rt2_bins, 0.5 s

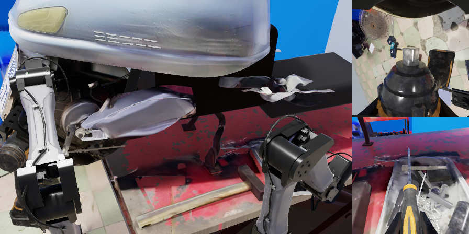R 295 -402 80, 91 15 -39, 15 -99 -3, 25. L 192 361 292, 23 50 -84, -13 -83 -54, 66. Camera -580 11 884, 83 -4 -56, -5 -100 0

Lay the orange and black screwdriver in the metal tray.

0 132 123 102 129 130 126 255 128 128 128 128 128 128 186
